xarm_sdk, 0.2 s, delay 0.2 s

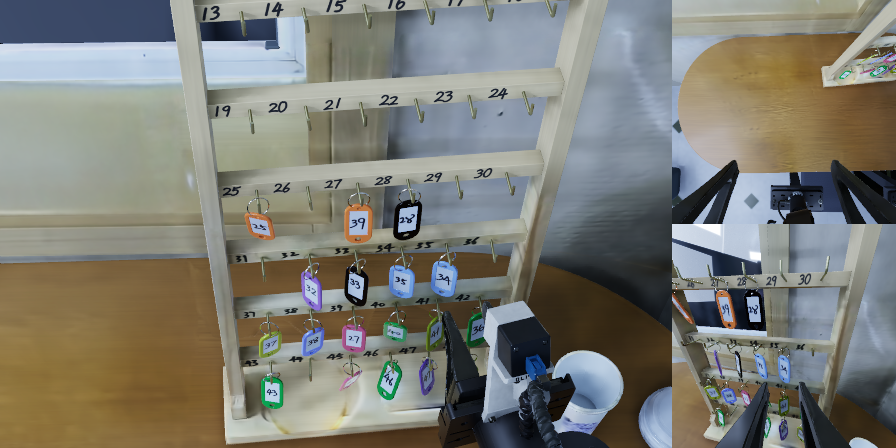R 435 -112 265, 96 26 7, 26 -97 1, 32. L 272 278 321, 48 1 -88, 1 -100 -1, 93. Camera -4 4 949, 62 -1 -78, 0 -100 1
right.set_servo_cartesian([434.6, -111.9, 264.6, 6.5, -85.8, -171.3])
right.set_gripper_position(289)
left.set_servo_cartesian([272.0, 277.8, 321.3, -179.4, -28.7, 0.0])
left.set_gripper_position(850)

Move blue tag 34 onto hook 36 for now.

right.set_servo_cartesian([448.5, -111.2, 269.6, 7.1, -85.4, -169.5])
right.set_gripper_position(277)
